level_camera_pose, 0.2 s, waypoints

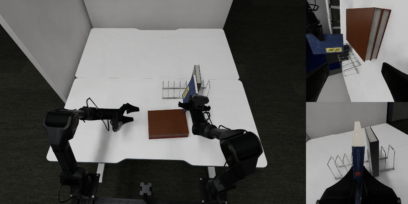R 195 774 532, -2 30 96, 98 21 -5, 11. L -120 840 467, 89 40 20, -39 92 -9, 98. Camera 964, -2 84 55, 100 2 0
R549693383498530596598521495011 L470710367589540520461592491098

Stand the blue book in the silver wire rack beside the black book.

R551693385501527596600504498000 L470710367589540521461592492098
